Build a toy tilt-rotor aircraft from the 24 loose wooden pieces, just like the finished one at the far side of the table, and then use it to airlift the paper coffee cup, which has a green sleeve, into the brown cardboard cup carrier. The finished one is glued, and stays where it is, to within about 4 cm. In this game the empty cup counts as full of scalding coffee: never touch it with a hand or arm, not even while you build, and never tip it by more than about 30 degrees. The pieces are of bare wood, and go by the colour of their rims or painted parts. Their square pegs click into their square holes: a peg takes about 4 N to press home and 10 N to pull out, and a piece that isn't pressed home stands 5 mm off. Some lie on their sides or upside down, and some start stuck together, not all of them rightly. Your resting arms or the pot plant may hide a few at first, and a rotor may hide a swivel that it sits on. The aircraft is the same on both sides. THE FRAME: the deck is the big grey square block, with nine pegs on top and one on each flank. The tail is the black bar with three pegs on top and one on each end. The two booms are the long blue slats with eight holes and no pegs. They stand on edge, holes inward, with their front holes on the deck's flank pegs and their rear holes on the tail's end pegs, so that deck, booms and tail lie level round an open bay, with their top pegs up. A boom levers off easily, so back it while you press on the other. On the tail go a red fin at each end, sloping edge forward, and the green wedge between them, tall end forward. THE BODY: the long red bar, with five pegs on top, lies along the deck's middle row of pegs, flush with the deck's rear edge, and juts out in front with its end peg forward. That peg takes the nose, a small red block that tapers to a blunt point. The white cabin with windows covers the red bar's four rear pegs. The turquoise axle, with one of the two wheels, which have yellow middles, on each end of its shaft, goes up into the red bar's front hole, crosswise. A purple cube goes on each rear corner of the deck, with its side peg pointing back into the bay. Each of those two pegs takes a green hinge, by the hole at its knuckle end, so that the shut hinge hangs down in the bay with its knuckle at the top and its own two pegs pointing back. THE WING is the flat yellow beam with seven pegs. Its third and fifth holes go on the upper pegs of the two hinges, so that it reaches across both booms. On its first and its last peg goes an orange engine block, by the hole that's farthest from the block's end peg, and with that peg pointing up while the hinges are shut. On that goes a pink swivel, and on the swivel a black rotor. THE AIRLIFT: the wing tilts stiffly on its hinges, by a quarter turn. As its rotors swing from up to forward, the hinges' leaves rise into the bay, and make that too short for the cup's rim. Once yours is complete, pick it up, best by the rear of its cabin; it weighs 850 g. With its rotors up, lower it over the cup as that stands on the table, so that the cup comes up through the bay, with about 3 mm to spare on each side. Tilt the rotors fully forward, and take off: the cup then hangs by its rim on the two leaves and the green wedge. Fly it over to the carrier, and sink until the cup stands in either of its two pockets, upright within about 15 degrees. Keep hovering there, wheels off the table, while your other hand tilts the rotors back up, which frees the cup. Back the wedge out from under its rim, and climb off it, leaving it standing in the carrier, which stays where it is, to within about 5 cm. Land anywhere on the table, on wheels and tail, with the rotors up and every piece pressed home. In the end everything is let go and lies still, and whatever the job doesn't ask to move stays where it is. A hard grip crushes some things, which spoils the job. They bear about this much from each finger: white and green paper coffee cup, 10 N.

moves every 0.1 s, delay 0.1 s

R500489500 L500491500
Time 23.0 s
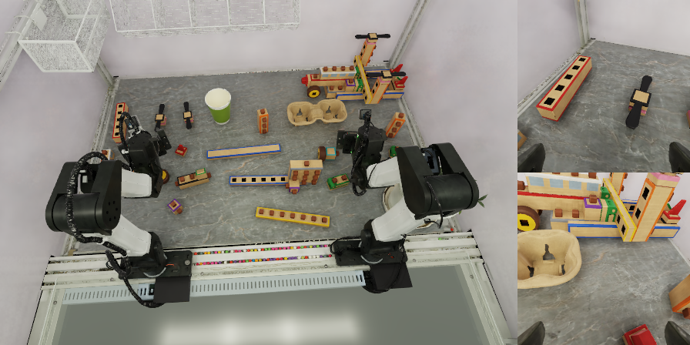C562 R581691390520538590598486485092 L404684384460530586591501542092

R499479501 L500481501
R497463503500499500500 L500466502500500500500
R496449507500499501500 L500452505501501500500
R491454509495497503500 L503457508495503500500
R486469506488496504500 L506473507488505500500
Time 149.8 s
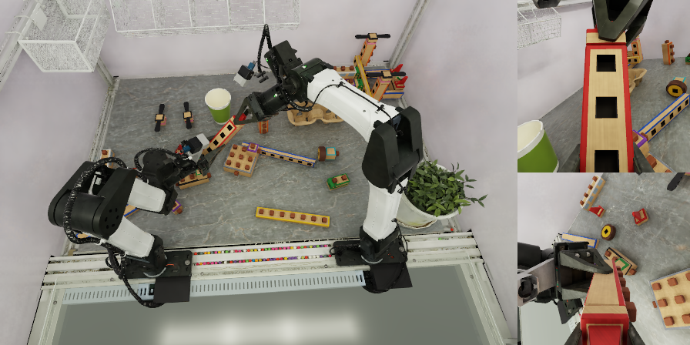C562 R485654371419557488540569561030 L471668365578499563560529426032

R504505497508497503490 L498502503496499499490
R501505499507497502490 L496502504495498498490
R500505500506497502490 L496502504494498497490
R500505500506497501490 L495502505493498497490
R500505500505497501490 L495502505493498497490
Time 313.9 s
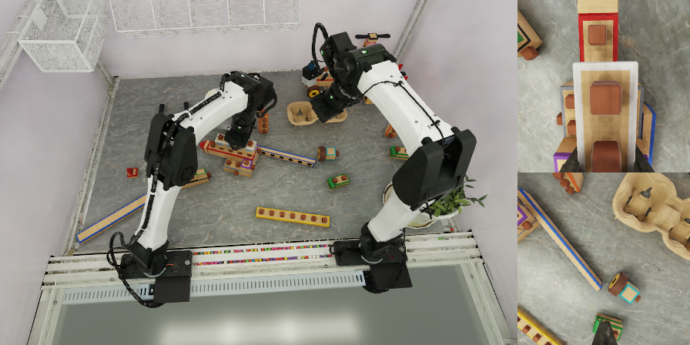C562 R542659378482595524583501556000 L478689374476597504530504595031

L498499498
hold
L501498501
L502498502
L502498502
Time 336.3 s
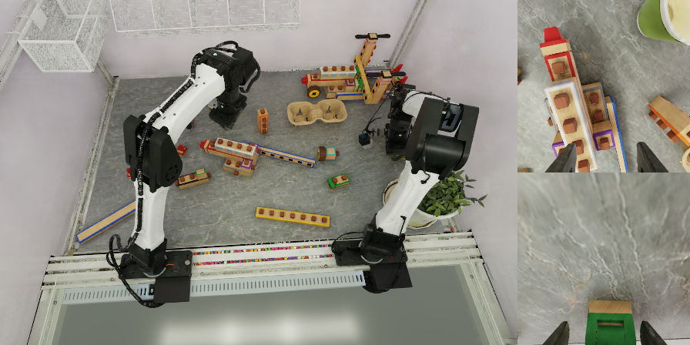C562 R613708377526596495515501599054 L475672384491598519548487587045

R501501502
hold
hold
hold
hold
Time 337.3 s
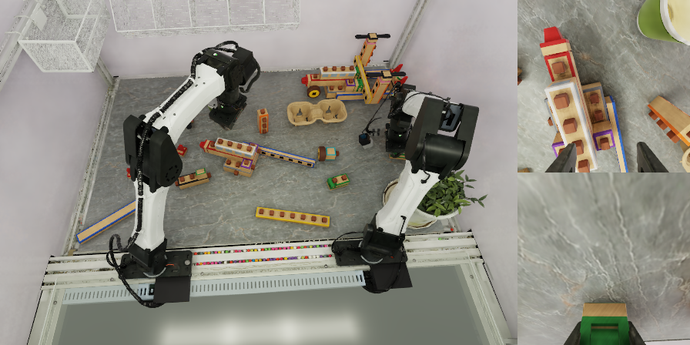C562 R613708377526596495515501599031 L475672384491598519548487587045

R500499500500500500470
R500489500 L500505493498495503500
R500480501 L500510486495491505500
R499466504 L499513482494489507508
R498453509504500500490 L497515479493488509508
R496448510505500500490 L498513478494488509500
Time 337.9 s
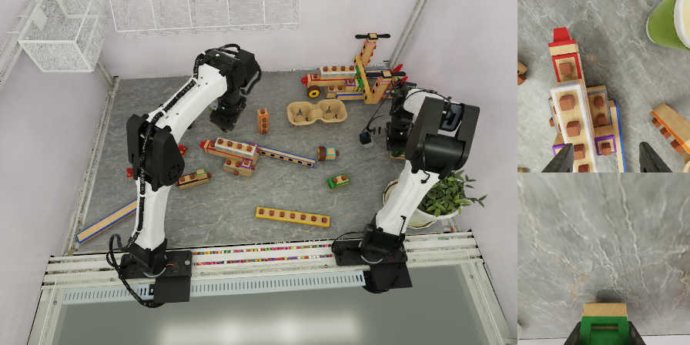C562 R614704378526596493515503599031 L474675382486598515540492591052

R489446511507501501490 L496513480494490508500
R483445513510502502490 L494514482495491507500
R480448513511503503490 L493514484495492507500
R468460518514504505490 L494513485495494506500
R461470523518505507490 L496511486495497505500
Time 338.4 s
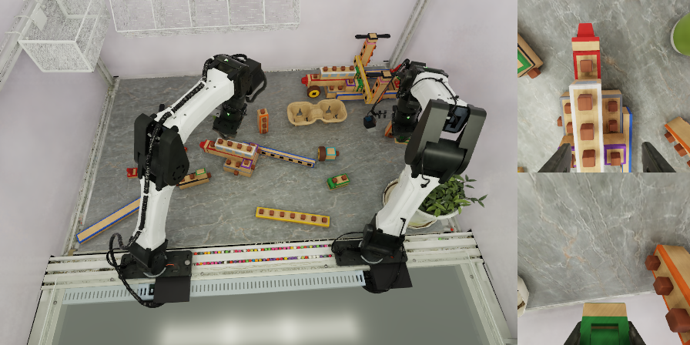C562 R611689382525597500518495598031 L474678379479597511531496595052

R461479523518505507490 L497509487495498505500
R459484525520505509490 L497509487495499505500
R458487526521506511490 L497508487495500504500
R460488526520505511490 L498507488496500504500
R457487528521505512490 L498506489496500503500
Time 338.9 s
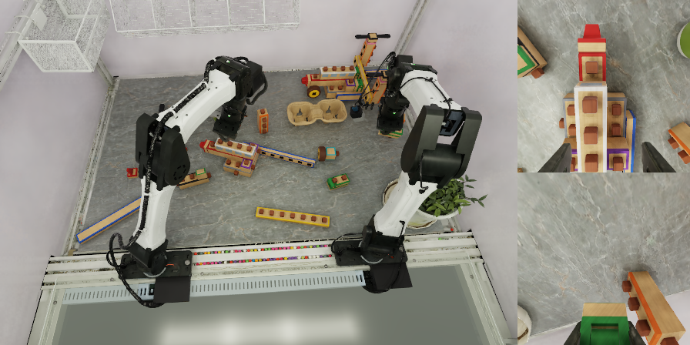C562 R596687387515598513523483596031 L473679378477597509530498595053

R454487529522505513490 L498503493497500502500
R455486527522504513490 L498502496
R453484527522504515490 L498502498
R451482527523504517490 L499502499
R454482525521504517490
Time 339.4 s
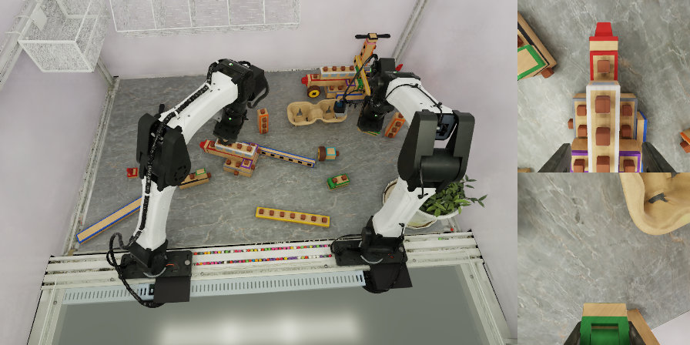C562 R580689393502596529531472591031 L473680376475597507530501595053

R450481523521503518490
R448479523521502520490
R450478521520501519490
R448476519520501521490
R446474517520500522490
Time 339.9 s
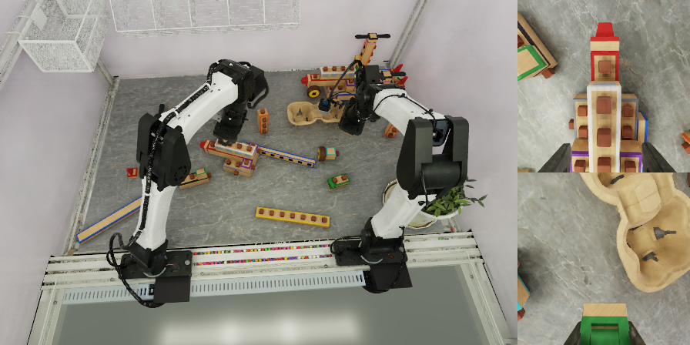C562 R565690394487591539538468587031 L473680376475597507530501595053

R448473515519500521490
R446471513518499523490
R444470511518498524490
R448470509517498523490
R446468505516497524490
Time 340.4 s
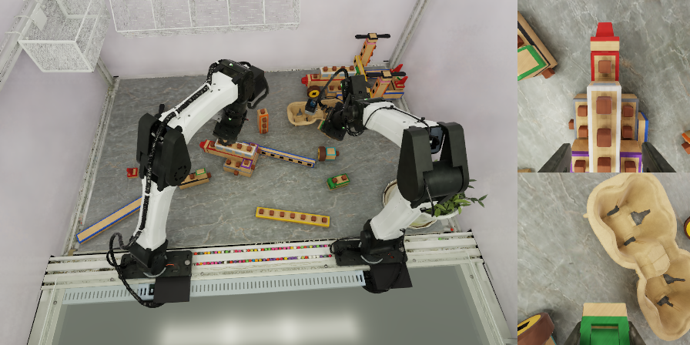C562 R549691392470584546545470584031 L473680376475597507530501595053

R445466504516496526490
R449465503515496525490
R448464499514495526490
R447463496513494527490
R450463494513493525490
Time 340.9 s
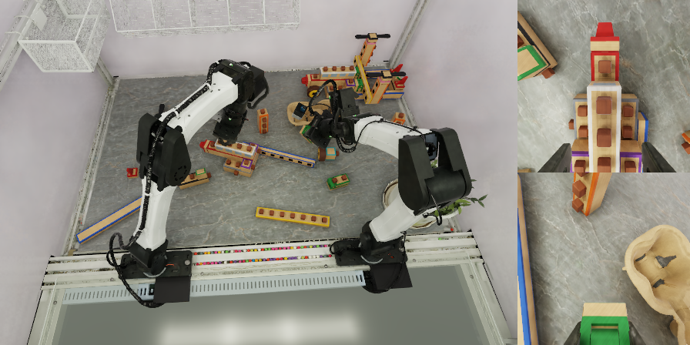C562 R533691386450572547549478585031 L473680376475597507530501595053

R449463490512492526490
R450462488512492527490
R453462488511492526490
R454461484510490526490
R454460481510489527490
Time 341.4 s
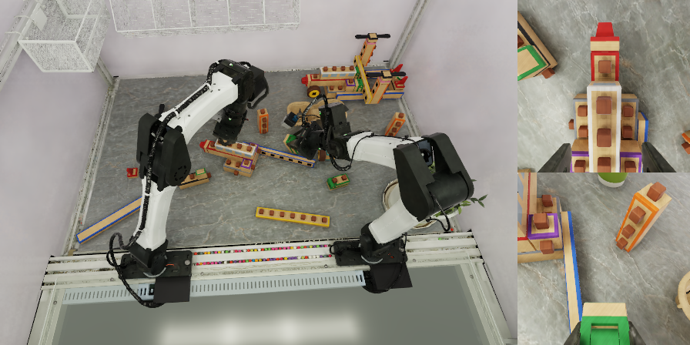C562 R521691379435562545548487587031 L473680376475597507530501595053

R457462478509489526490
R458467472508487526490
R460467472507487526490
R464468474508488524490
R468480476507488522490
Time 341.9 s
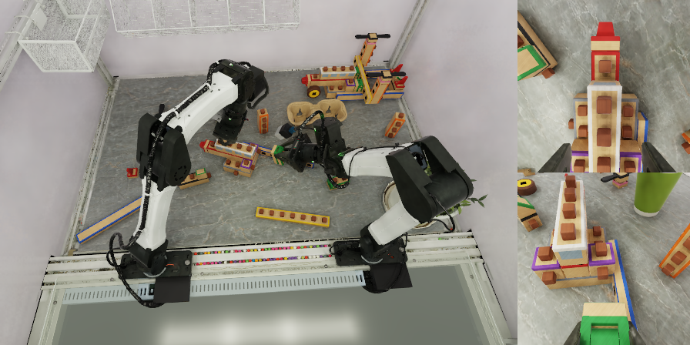C562 R511690367420548535540499592031 L473680376475597507530501595053

R474491481507490519490
R479494486507492516490
R481490490508493515490
R481482496511494514490
R482483497511494513490
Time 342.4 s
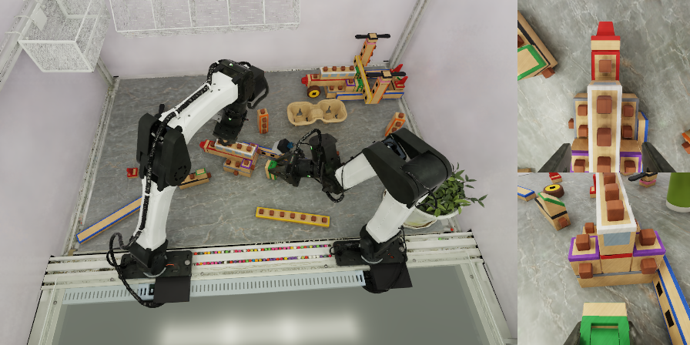C562 R507698361414541530535506593031 L473680376475597506530501595053

R484486495510494511490
R486488494508495510490
R486490494506495508490
R486491495504496507490
R486493496503496505490
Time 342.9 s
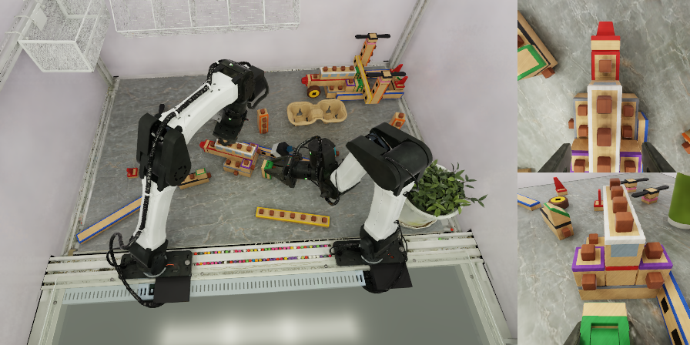C562 R504699361411533530533502594031 L473680376475597506530501595053

R485494497502496505490
R485496498501497504490
R487496498501497503490
R490496497500498503490
R492496497500498503490
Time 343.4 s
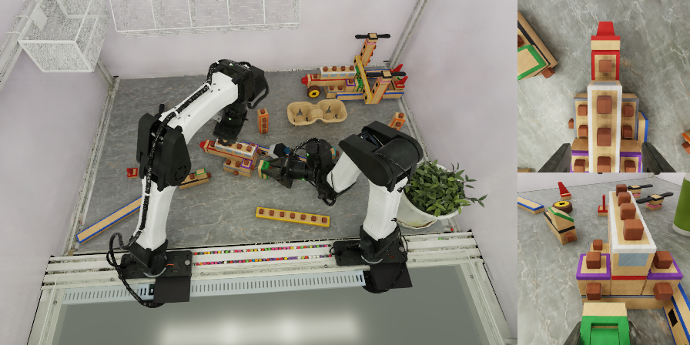C562 R502699360410531529531501595031 L473680376475597506530501595053

R492496497
R493496497
R493496497
R494496498
R495496498
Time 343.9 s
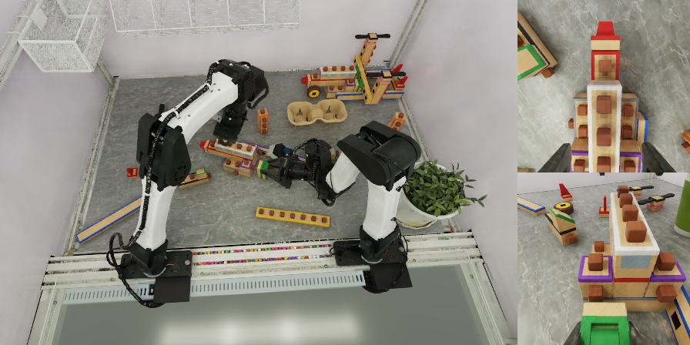C562 R501699360409530529531502595031 L473680376475597506530501595053

R496496499
R496496499
R497496499
R498496500
R499496500
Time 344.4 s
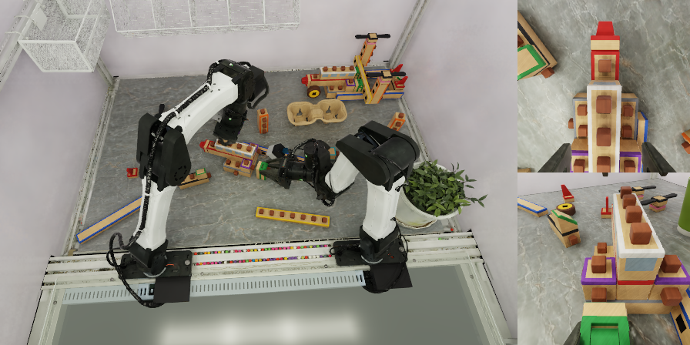C562 R500699360409530528530503595031 L473680376475597507530501595053

R499496500
R499497500
R499497500
R499497500
R499497500
R499497501
R500497502
R500497502
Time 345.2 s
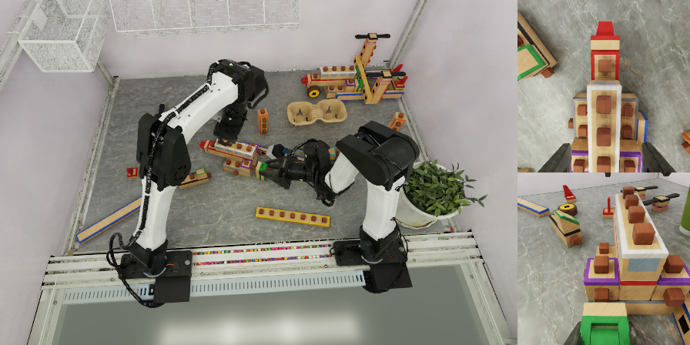C562 R500698359408529527529503596031 L473680376475597507530501595053

R500497502
R500497502
R500497502
R500497502
R500498502 L499505500502500500500
R500498501 L497510499503501500500
R500498501 L494515500
L493510504504500499500
L495503508506500498500
L496500508507500497500
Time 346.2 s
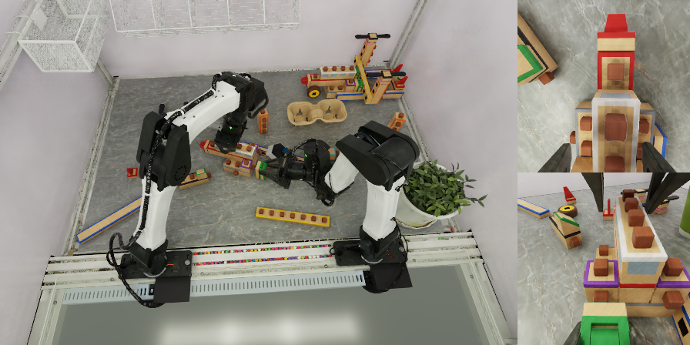C562 R500698359408529527529503596031 L472690374473596504530505595053

L495497507506500498500
L494495507506500498500
L494494507506501498500
L493495506505501499500
L493494506505500499500
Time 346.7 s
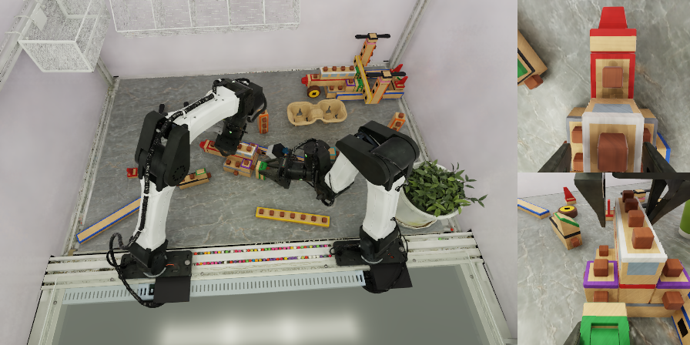C562 R500698359408529527529503596031 L471694374474597505530503595053

L494491506505500499500
L494492505504500499500
L494493505504500499500
L494491504504501499500
L494490503504501500500
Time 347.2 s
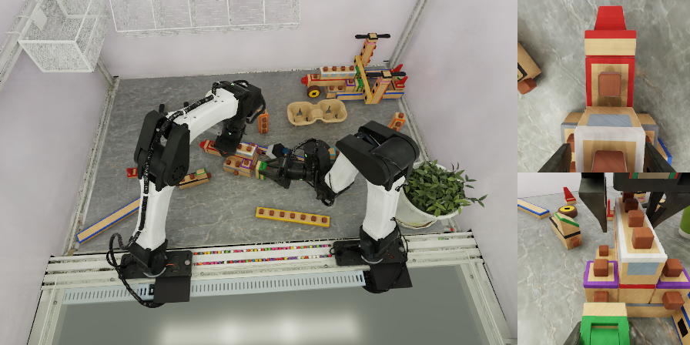C562 R500698359408529527529503596031 L471696375475597505530502595053

L495488503504500500500
L495487504504500500500
L495487503504500500500
L495487503504500500500
L495488503504500500500
L496491503
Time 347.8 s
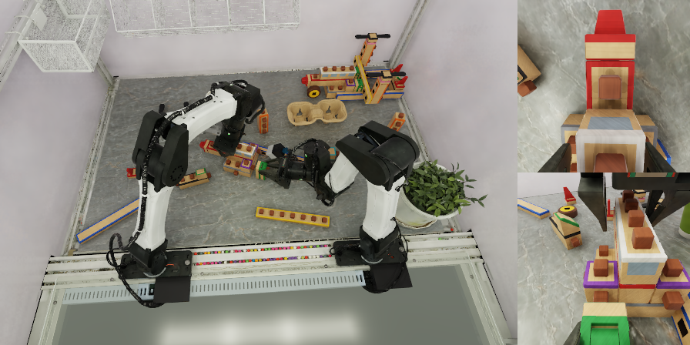C562 R500698360408529527529503596031 L470694376475597509530499595053

L497497502
hold
L500502499
hold
hold
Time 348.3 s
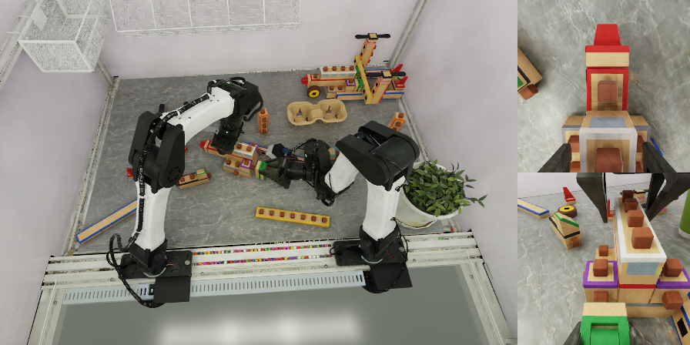C562 R500698360408529528530503595031 L469693376475596509530499595053

hold
L501501500499500500460
L501501500499500500460
L501501500499500500466
L501501500499500500470
L501501500499500500470
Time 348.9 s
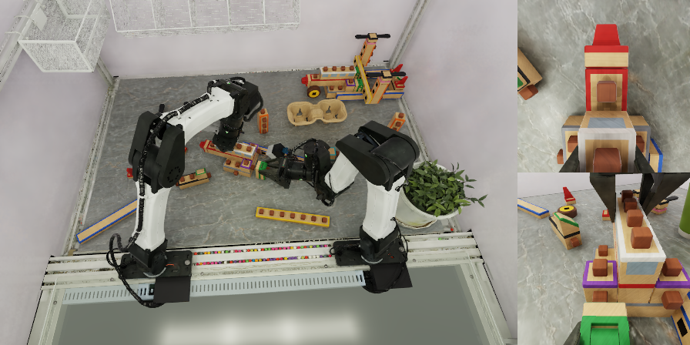C562 R500698360408529528530503595031 L469693376475596509530499595031

L501501500499500500470
R501500497502501500490
R502500494503502500490
R500500495503501500490
R498501496
R497500499
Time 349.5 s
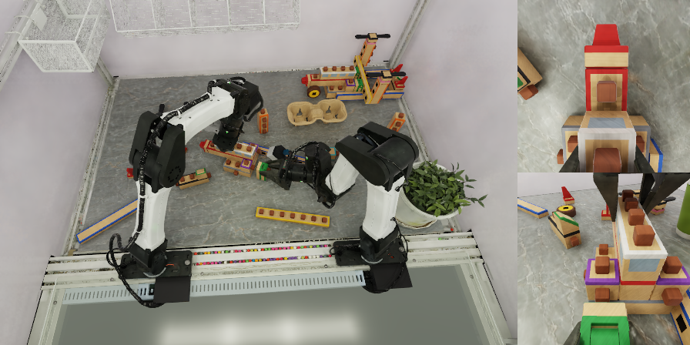C562 R500698359409528530531500595031 L469693376475596509530499595031

R498501498
R498502498
R498502498
R498502498
R498502498
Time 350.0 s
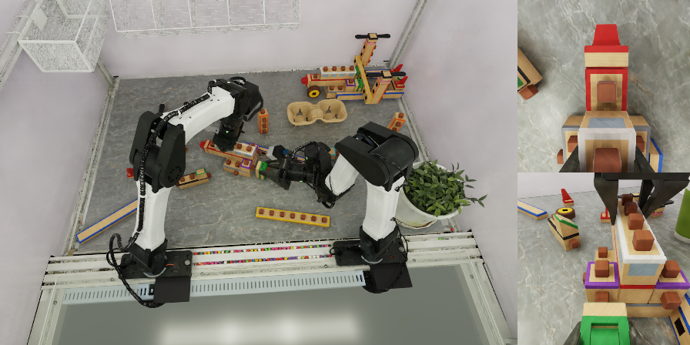C562 R500697359409528530531500595031 L469693376475596509530499595031

R499502498
R500502499
R500503500
R501503500
R501503500
R500502499
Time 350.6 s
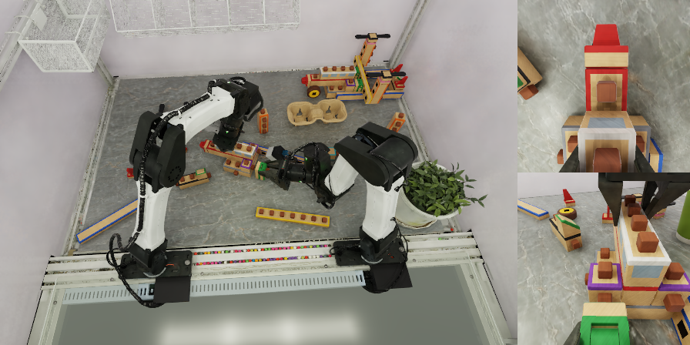C562 R499697359409527530531499595031 L469693376475596509530499595031

R500502500
hold
R499502500
R498501501
R497501502
R496500502
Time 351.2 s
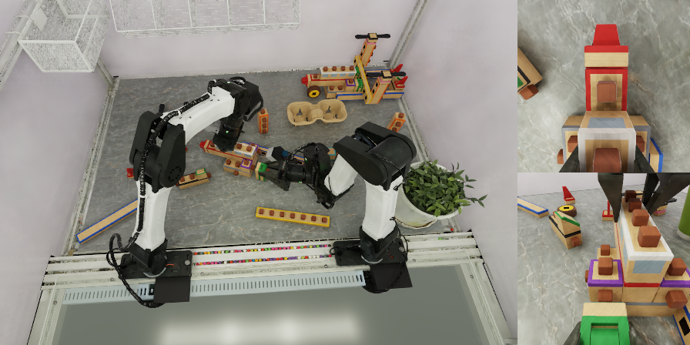C562 R499699358409528529531500595031 L469693376475596509530499595031

R495499503
R495499503
R495499503
R495499503
R495498503
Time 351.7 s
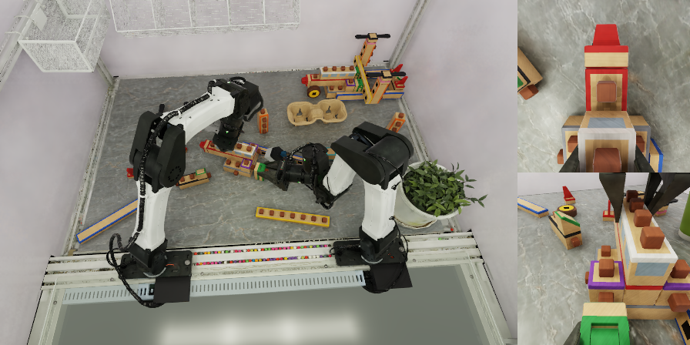C562 R498699359409528529530499595031 L469693376475596509530499595031

R494496503500500501490
R494495503
R494494504501500502490
R494494503
R494494503
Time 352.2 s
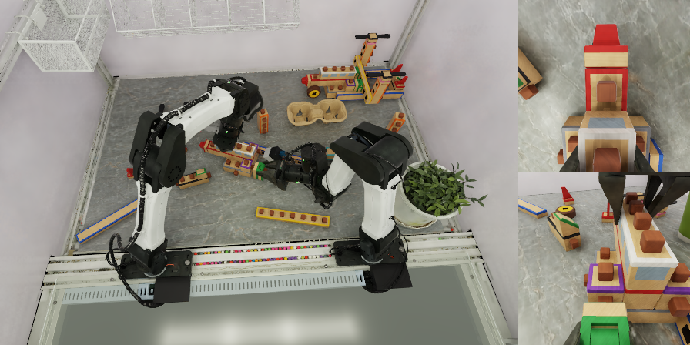C562 R497699359409528530531498595031 L469693376475596509530499595031

R495494502
R495494502
R496494502
R496494502
R496494501
R497494501
R497494501
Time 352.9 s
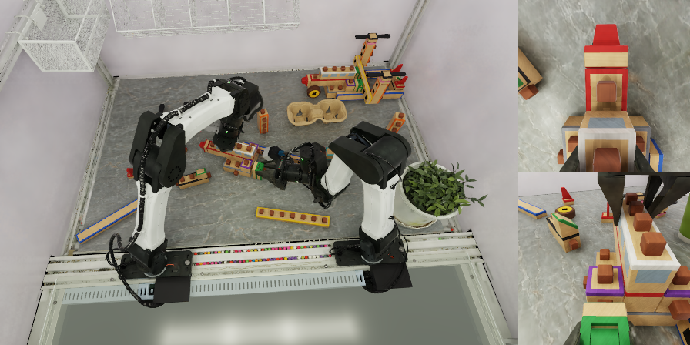C562 R497699359409528530531499595031 L469693376475596509530499595031

R498495501
R498495501
R498495501
R498495501
R498495501
R498498501501500501490
R498500501500500500490
R495500502 L502500500
R491500504 L504500499
R491498504 L509501496499501498490
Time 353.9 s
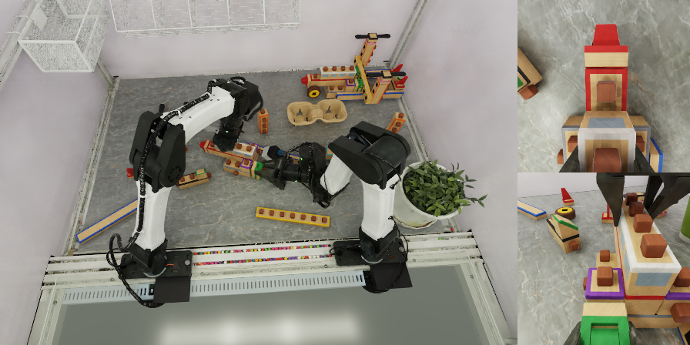C562 R495699360409528530531500595031 L469693376474596509531500595031

R492497504501500500490 L511502494498500497490
R495496503 L514502492498501496490
R494495504502500501490 L517502490497501495490
R494494504 L519503489497501494490
R494494504 L518503490497501494490
R494494504 L518503490497501494490
R494494504 L518503490497501494490
R494494504 L518503490497501494490
R494494504503501503490 L518503489497501494490
R495494505504501506490 L518503490497501494490
R494494504503503504490 L518503490497501494490
R494494503502505502490 L519503489496500494490
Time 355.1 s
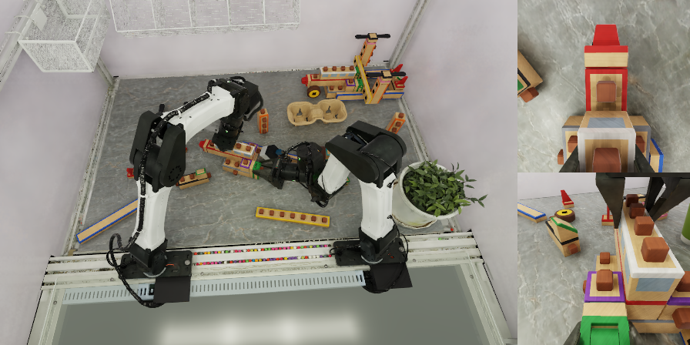C562 R494699360408525530531500595031 L469693377474596509531500595031

R495494503501504498490 L519503488496500493490
R496494503500503496490 L520503488496500493490
R497494503500500495490 L521503487496500493490
R497495504500498495490 L520503487496500493490
R498495503501496498490 L520503487496500493490
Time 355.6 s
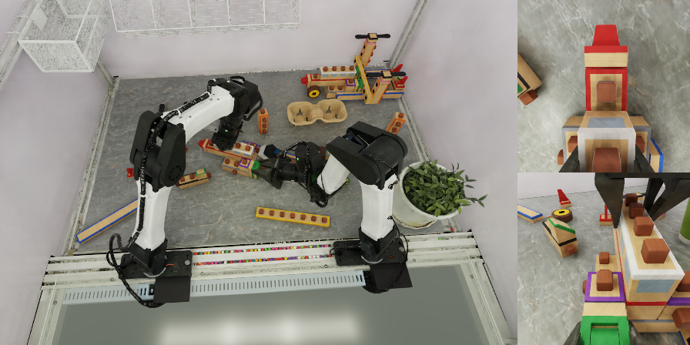C562 R494698361409529531532500595031 L468693377473596509532500595031

R498495503502494500490 L521503487496500493490
R498495503503495503490 L521503487496500493490
R497495503504496506490 L521503487496500493490
R496495502504500506490 L521503488496501493490
R496495501505503506490 L521503488496501493490
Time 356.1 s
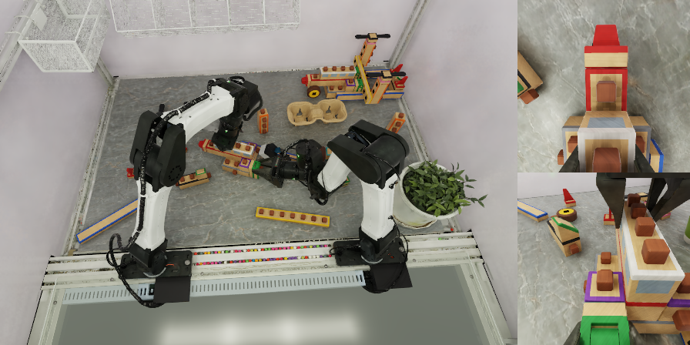C562 R494699361407526528529501596031 L468693377473596509531500595031

R496494501503503502490 L521503488496501493490
R497494501502502498490 L522503487496501493490
R497494501502501498490 L522503487496501493490
R497494501 L522503487496501493490
R497494501 L522503487496501493490
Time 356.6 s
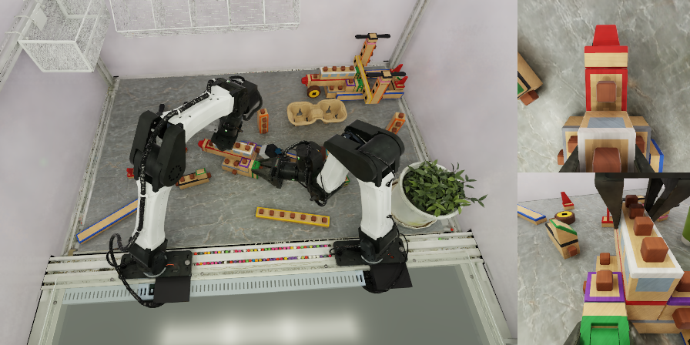C562 R494699361408526529530501595031 L468693377473596509531500595031

R497494501 L522503487496501493490
R497494501 L522503487496501493490
R497494501 L522503487496501493490
R497494501 L522503487496501493490
R497494501 L522503487496501493490
R498496500502501498490 L516502490497501495490
R500498500 L510502494499500496490
R501499501501501497490 L506501496499500497490
R502499501501501497490 L503501498500499498490
R503500501501501497490 L501501499
R504501500501501497490 L499500500500499500490
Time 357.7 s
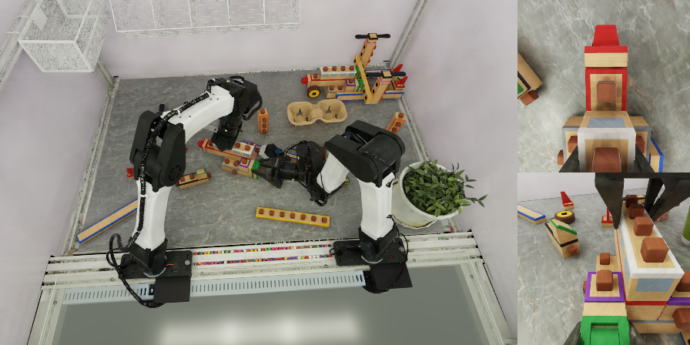C562 R494699361408526529530501595031 L468693377473596509530500595031

R506502500500502497490 L496500500501499501490
R508503499500502497490 L494499501501499502490
R508503499500502497490 L493499500
R510505498499502496490 L494499500
R512506497499502496490 L495499499
R512506497499502496490 L496499499
R511506497499502496490 L496499499
R510506496499502496490 L495499499
R510506496499501496490 L495499499
R510506496498502496490 L496499499
R510506496498502496490 L496500499
R509506495498501497490 L495499500
